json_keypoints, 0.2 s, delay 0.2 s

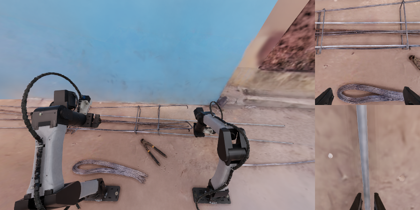R 358 -291 19, 1 -7 -100, -100 8 -2, 19. L 277 351 300, 48 1 -88, -2 -100 -2, 93. Camera -53 12 828, 65 -1 -76, 2 -100 2
{"right": {"points": [356.3, -283.1, 138.9, 376.9, -293.0, 19.5, 338.3, -289.8, 18.8]}, "left": {"points": [219.7, 349.6, 404.9, 276.1, 294.1, 298.5, 278.6, 407.1, 300.9]}}

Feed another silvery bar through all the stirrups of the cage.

{"right": {"points": [352.4, -301.6, 189.6, 393.9, -314.7, 71.5, 318.1, -310.0, 68.8]}, "left": {"points": [219.6, 349.6, 405.0, 276.1, 294.0, 298.6, 278.6, 407.1, 301.0]}}
